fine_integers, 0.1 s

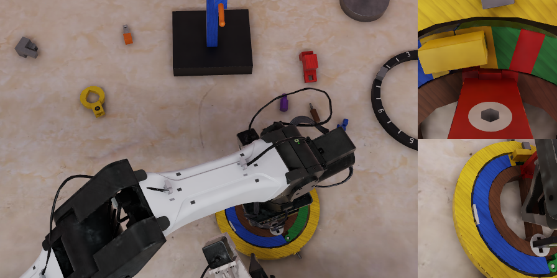R 108 -57 67, 76 1 -65, 30 -90 33, 30. L 212 -103 21, 1 0 -100, 35 -94 1, 12. Camera -6 -1 845, 39 0 -92, 0 -100 0
10780,-5746,6701,26315,6231,12061,3043,21155,-10257,2110,30870,5628,225,1152

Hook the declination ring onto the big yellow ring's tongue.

10792,-5742,6705,26310,6226,12074,3070,21172,-10200,2031,30930,5649,255,2560
